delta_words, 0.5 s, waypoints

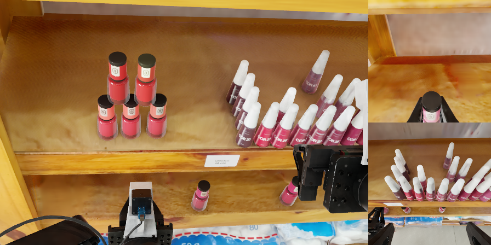R 236 398 301, -10 54 84, 99 1 11, 94. L -8 642 364, -9 6 99, 100 0 9, 21. Camera 704, 9 77 64, 99 -11 0

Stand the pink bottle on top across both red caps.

R right 0 open 1 L right 6 up 43 near 56 tipleft 1 close 6
